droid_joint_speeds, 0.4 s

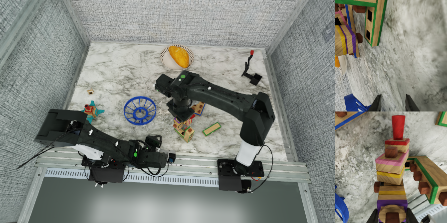R joints 57 103 91 -78 -1 104, 173 -20 143, -2 0 -100, -71 -70 2, 30. L joints -95 78 22 -11 -47 28, 102 67 41, 70 -33 -63, -59 23 -78, 27. Camera -173 11 865, 46 3 -89, 6 -100 0

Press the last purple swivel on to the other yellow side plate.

[0.00, -0.02, -0.04, 0.02, 0.00, 0.00, 1.00, 0.00, 0.00, 0.00, 0.00, -0.01, 0.01, 0.71]
